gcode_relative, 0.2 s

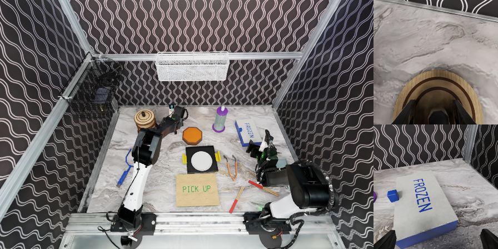R 366 -342 90, 94 -20 -27, -22 -97 -6, 92. L 580 148 27, 68 18 -71, 26 -97 0, 42. Camera -124 53 879, 62 1 -78, 0 -100 -1

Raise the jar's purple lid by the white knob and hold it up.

T2 G91 G1 X-0.2 Y0.9 Z-0.2 A0.0 B0.0 C0.0 S42.2
